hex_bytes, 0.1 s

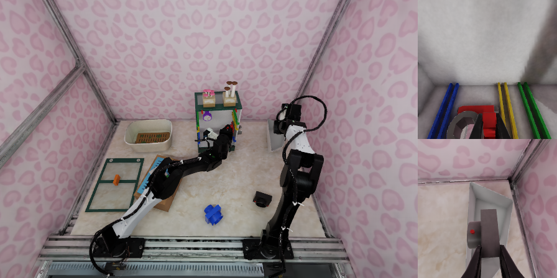R 387 714 684, 17 71 69, 99 -11 -13, 21. L 105 719 684, 23 1 97, 2 -100 1, 14. Camera 880, 0 77 64, 100 0 0

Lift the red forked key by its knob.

7EA8188187FC7D7800FFF800800800800800800DAB
